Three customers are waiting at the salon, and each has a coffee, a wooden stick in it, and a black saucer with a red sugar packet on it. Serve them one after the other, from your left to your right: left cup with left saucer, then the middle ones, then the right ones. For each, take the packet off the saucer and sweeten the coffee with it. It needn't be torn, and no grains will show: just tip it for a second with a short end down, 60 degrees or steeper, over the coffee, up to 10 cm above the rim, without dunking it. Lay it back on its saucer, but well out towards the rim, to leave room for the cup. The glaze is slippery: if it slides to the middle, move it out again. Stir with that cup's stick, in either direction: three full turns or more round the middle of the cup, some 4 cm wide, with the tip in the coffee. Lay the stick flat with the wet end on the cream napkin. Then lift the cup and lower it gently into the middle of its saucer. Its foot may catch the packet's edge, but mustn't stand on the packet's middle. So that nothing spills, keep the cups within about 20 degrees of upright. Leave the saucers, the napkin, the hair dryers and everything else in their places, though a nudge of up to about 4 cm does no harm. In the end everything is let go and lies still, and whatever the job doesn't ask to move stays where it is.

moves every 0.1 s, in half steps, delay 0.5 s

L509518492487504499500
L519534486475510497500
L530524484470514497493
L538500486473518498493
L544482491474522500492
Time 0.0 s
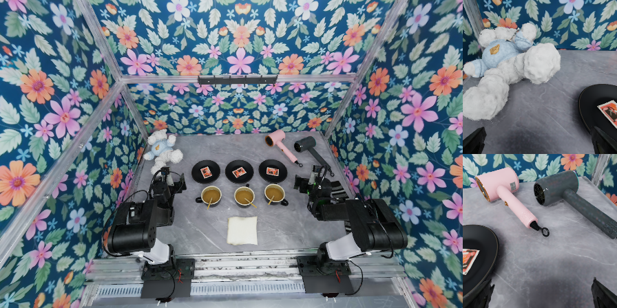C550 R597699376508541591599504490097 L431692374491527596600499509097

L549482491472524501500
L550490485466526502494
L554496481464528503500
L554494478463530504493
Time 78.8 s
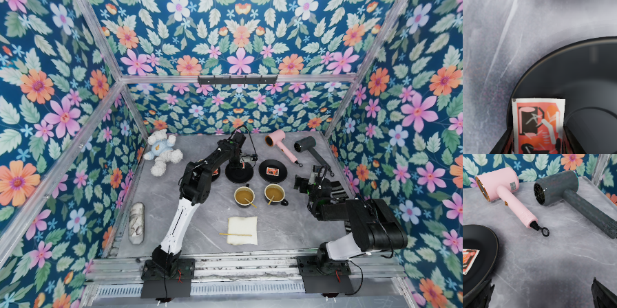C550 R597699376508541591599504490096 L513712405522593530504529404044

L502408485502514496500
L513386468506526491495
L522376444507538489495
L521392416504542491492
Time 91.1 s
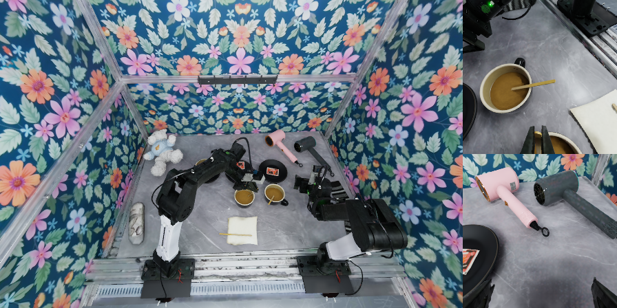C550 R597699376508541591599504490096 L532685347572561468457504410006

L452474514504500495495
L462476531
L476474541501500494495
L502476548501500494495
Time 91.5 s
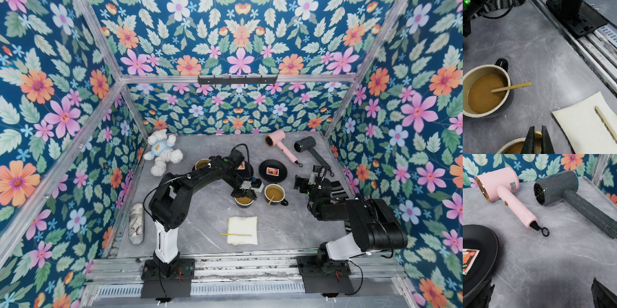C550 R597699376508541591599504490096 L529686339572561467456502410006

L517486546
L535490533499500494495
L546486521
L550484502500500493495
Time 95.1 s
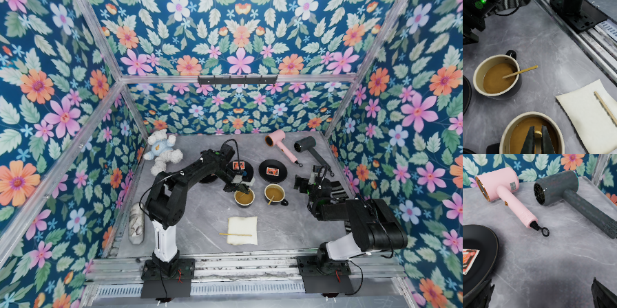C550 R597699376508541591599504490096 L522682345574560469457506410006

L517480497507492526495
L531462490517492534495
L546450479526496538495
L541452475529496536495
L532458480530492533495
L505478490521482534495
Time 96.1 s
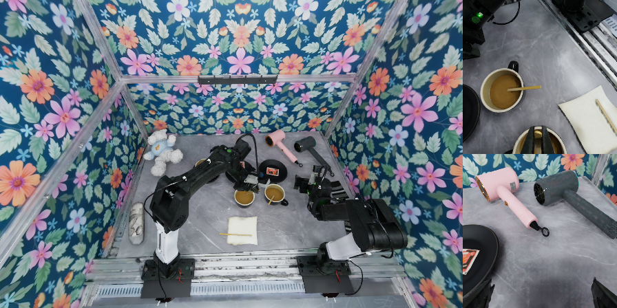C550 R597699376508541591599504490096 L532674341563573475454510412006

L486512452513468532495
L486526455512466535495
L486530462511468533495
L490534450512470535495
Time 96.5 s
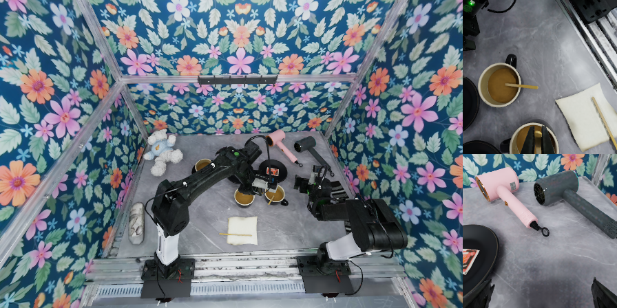C550 R597699376508541591599504490096 L534673337552584484459509409006

L489542453512468535495
L485542465511470533495
L488558465511472536495
L488574470508470540495
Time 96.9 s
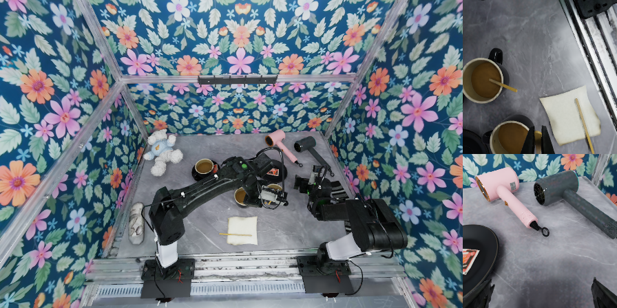C550 R597699376508541591599504490096 L535674326541591492466507406006

L488574477509472537495
L488580477508474540495
L487580482510474539495
L489570490510476534495
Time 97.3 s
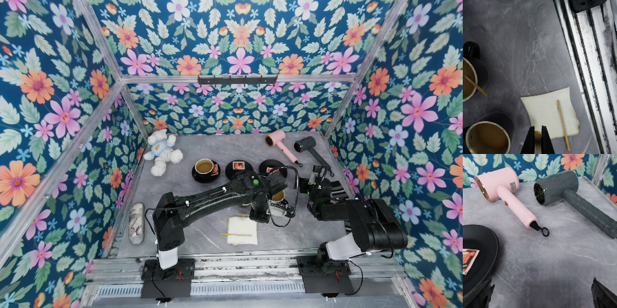C550 R597699376508541591599504490096 L536677315527596498474505404006

L490574495511478536495
L491566501510480534495
L490564504510482534495
L487560506510486531495
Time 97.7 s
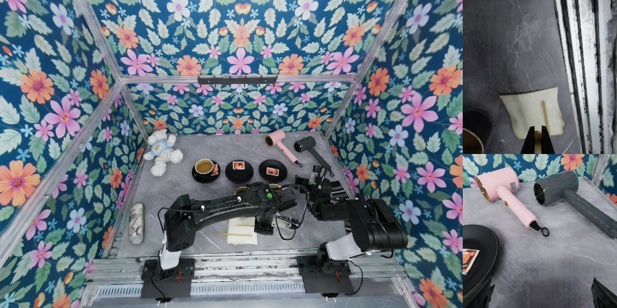C550 R597699376508541591599504490096 L535688309511599499481501402006

L485550507511490529495
L489538509510492524495
L492532510511494521495
L489526509511496517495
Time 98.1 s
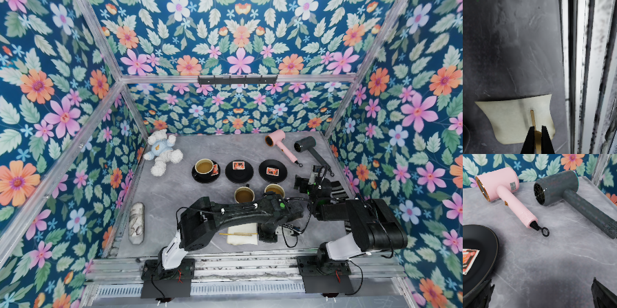C550 R597699376508541591599504490096 L536699306495600498489497401006

L485524507511498517495
L485522507511500517495
L491524508510500515495
L491526508510500515495
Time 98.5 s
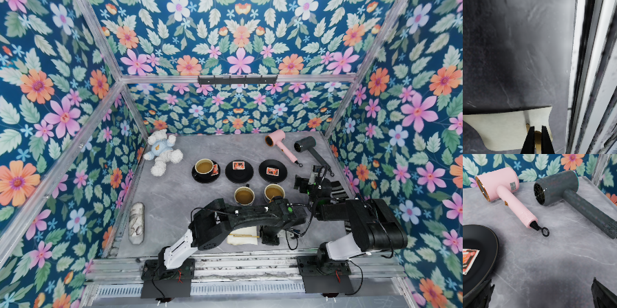C550 R597699376508541591599504490096 L536707306485599497494496400006

L488524507510500515495
L486518508511500514495
L486512508510500513495
L485508507511500510495
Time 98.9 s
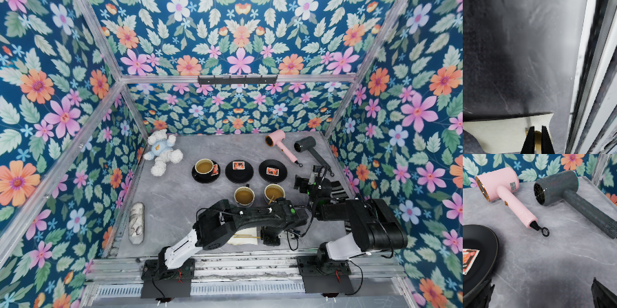C550 R597699376508541591599504490096 L537710306480598497495496400006

L486508508511500510495
L486510508511500510495
L485510507511500510495
L487510506508500509495
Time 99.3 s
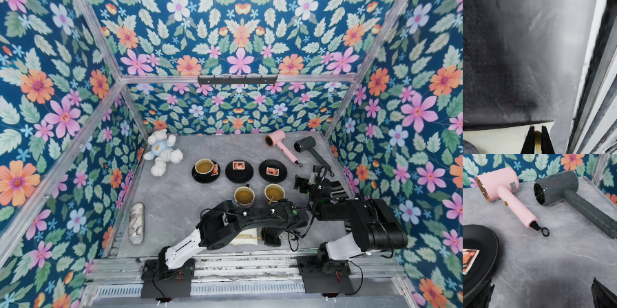C550 R597699376508541591599504490096 L537712306478598497495496400006

L489508505505500508495
L490506504503500505495
L494502501
hold
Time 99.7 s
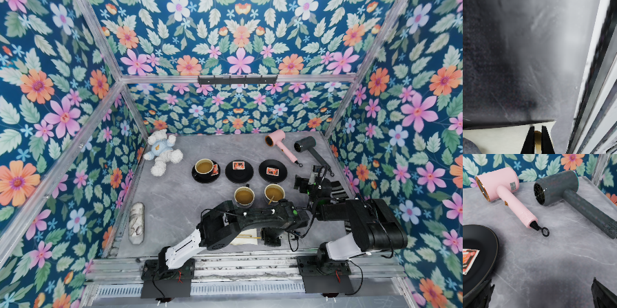C550 R597699376508541591599504490096 L537711306477597498495497400006

hold
hold
hold
hold
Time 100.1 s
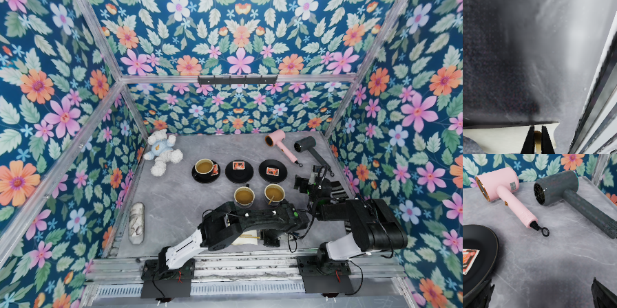C550 R597699376508541591599504490096 L535713307474597501495500400006

L502496499
L504496500
L504496500
L502496499497500499517
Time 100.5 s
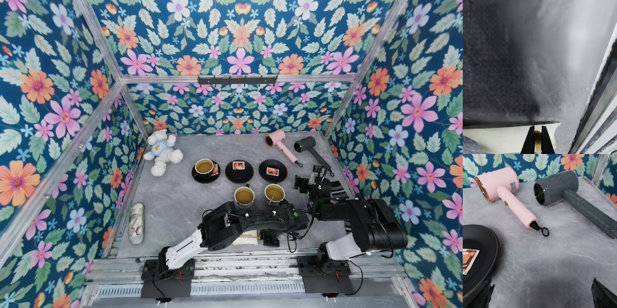C550 R597699376508541591599504490096 L535713307473596502495500400006

L500494496497500499517
L503474498499500494513
L509452499497500488500
L507432503500496481500
L503416505499494475500
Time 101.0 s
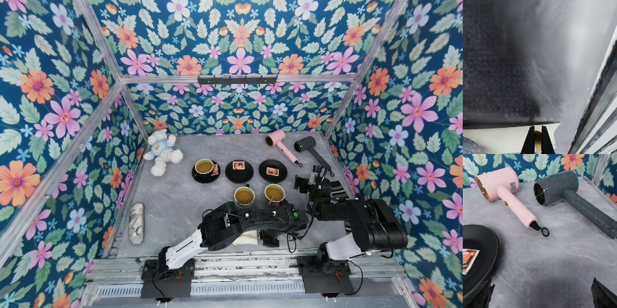C550 R597699376508541591599504490096 L535713307473596502495500400007

R501508497496500500500 L478418518500488477500
R502516492493502500500 L457430529499482479500
R503522489490502499500 L446448538499480484500
R492524484486500500493 L445460544499478484500
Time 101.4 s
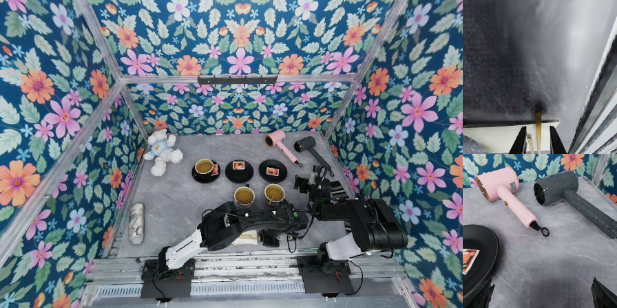C550 R597699376508541591599504490096 L535712306474597501496500400021

R483524477481498500493 L447466543501478483500
R476524470478496499500 L444468542501478483500
R478514476484498501500 L460472534502482485500
R470510474483496499488 L461472536502482485500
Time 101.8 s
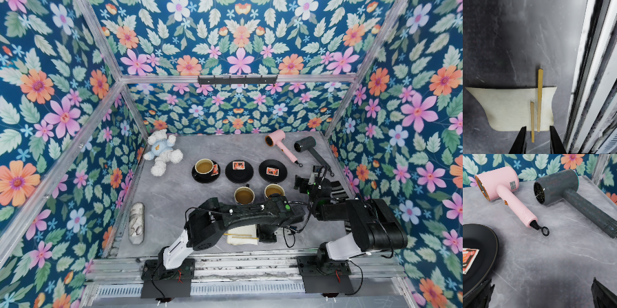C550 R597699376508542590599504490096 L530700308483598501500501400021

R458508470481494500488 L455476538502482485500
R444500467480490498494 L440476540502480485500
R459496476486494500500 L454476536502486485500
R457498477483494499488 L457476536504488483500
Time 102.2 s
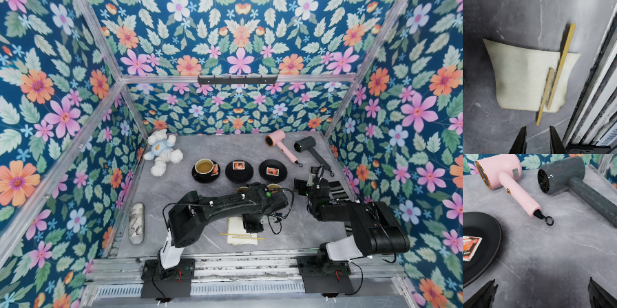C550 R594701373506548588600503492090 L518696314486599499512500401021

R451500471480492498488 L453478539504488483500
R437496466479488497494 L440480540502484485500
R454492475485492498500 L454480536503488486500
R454494472482494497488 L457480536505488485500
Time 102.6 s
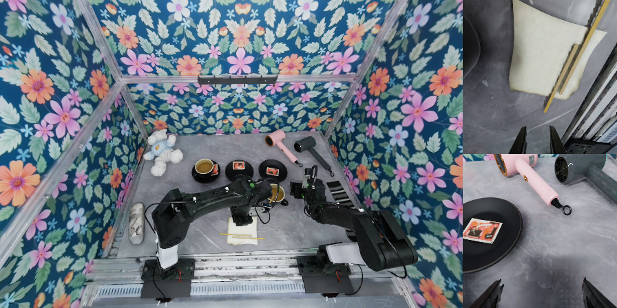C550 R586701369500554584600502499078 L507693320490599498524500403021

R448496469480492494488 L452482537505488485500
R430490464478486495493 L440482540505486485500
R448494469482490494500 L455482538506490487500
R454496468482492494488 L458480538508490486500
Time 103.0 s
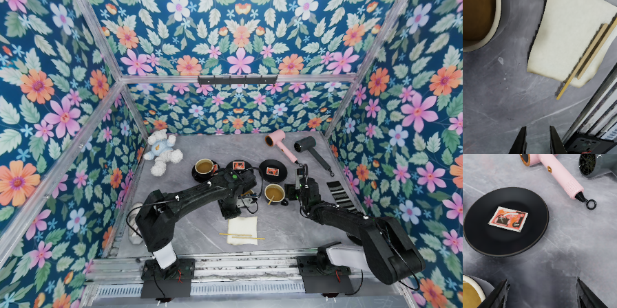C550 R576700366493560580600502507067 L497690325494600498534500406021

R450496465481490493488 L453482539508490486500
R433490464479486492494 L440482544508486486500
R450492472483490492500 L453482539509490487500
R451500471480492491491 L455482538509490487500
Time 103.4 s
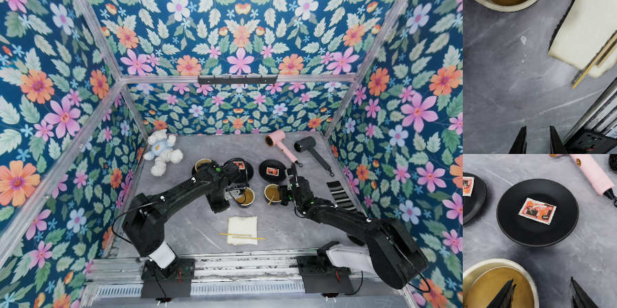C550 R565698362487566574599502516055 L487688330498600498544499410021

R452504464478490488491 L452484540509490487500
R435500460477486486495 L439482545509486485500
R452498469484490489500 L452484540509488487500
R454500468483490487500 L454480540511490488500
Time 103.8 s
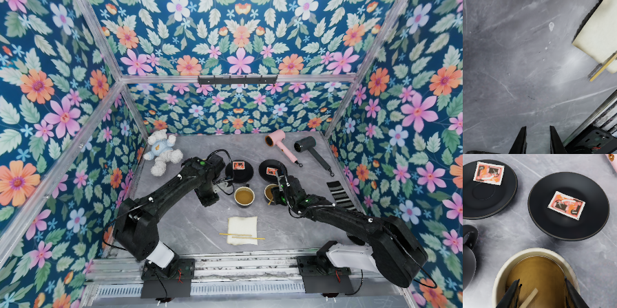C550 R554696357481571568597502526043 L477685336502600500553499415021

R452502464479490485500 L452478544513488487500
R435498460478484483500 L441472553515486486500
R452498469483488487500 L454472550514488489500
R455500466483490487500 L457470553517490489500
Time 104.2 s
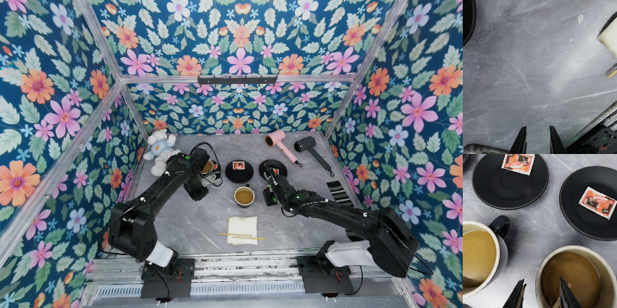C550 R543695353477577559594502534035 L466684341505600502562499422021

R455502466483490487500 L456474551515490490500
R444500467483488487500 L454478550513488490500
R450498470484488489500 L454480550512488493500
R470502474486492490500 L470484542510494494500
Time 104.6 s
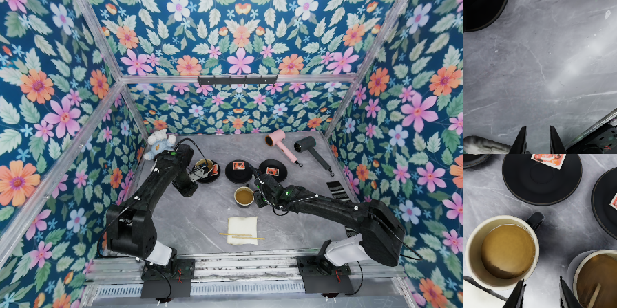C550 R532693349475582552591500543035 L456683345507600504570498429021

R479504478490494492500 L480486536510496494500
R483504480491494494500 L482486532510498494500
R481502484491494494500 L482486532508498495500
R480500487492496495500 L484486531510498496500
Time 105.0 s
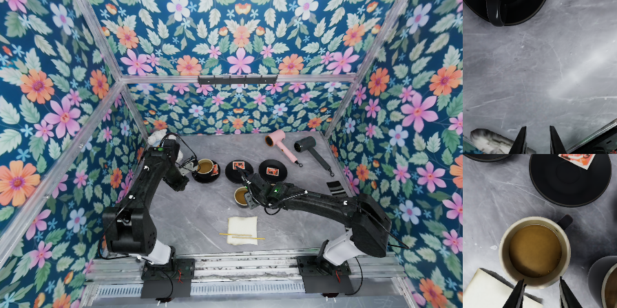C550 R522692346475586545587499549035 L447680350509599509577499436021

R481500488492496495500 L487488529510498496500
R484502486494496494500 L488488526508498495500
R485502488494496494500 L487488529508498495500
R485502488494496494500 L486488530510498496500
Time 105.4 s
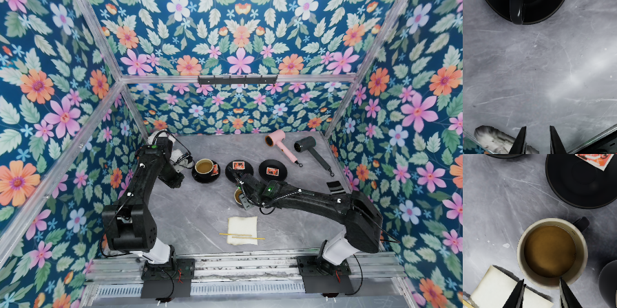C550 R517691344475587542585499552035 L443679353510599511579499439021

R491502489495498496500 L493490526508500497500
R495504489495498496500 L496490524508502497500
R500506488495500496500 L498490523508504497500
R501506490495500496500 L498490523507504496500
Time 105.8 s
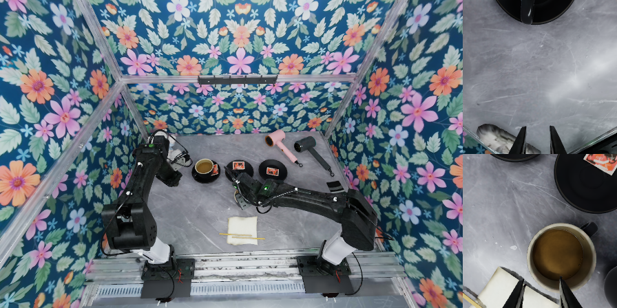C550 R514691343475588541584499554035 L441678354510599512581499441021

R501506490495500496500 L498492520507502496500
R501506490495500496500 L498492520507502496500
R500504493495500496500 L501494516506502499500
R500502496 L501494513506502499500
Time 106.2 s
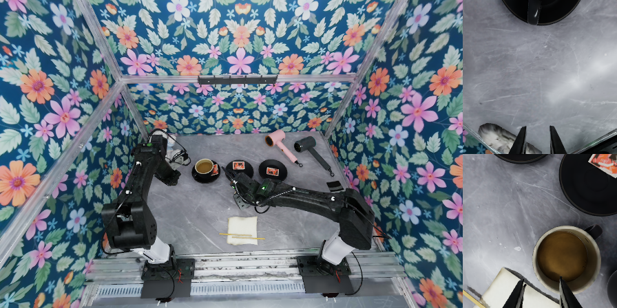C550 R512690343474588540584499555035 L440678355510599513582499442021

L500496512
L500498507
L499500506
hold
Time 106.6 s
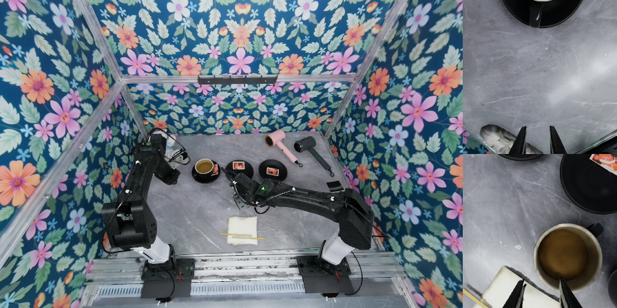C550 R512691342475588539584499555035 L439677356511598514581499442021

hold
hold
hold
hold
